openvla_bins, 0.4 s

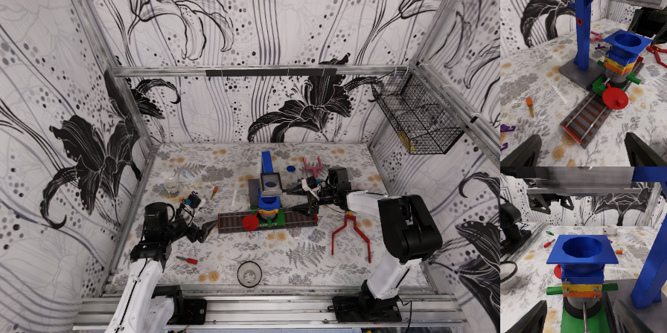R 150 123 861, -98 12 13, -1 -76 65, 66. L -144 162 794, 65 -23 73, 71 54 -46, 81. Camera 897, -1 -64 -77

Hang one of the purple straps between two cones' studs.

128 128 128 128 128 128 189 128 128 128 128 128 128 229
